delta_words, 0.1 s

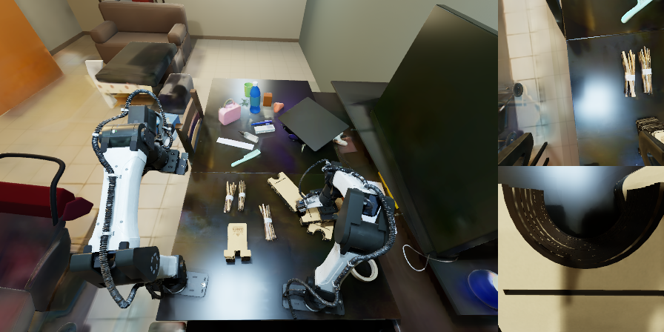R 321 752 392, 0 100 -1, -14 1 99, 90. L -235 502 411, 6 90 43, 100 -2 -10, 94. Camera 798, 3 77 64, 100 -3 0

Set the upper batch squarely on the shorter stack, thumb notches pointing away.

R up 42 near 1 tipaway 0 close 14 L right 0
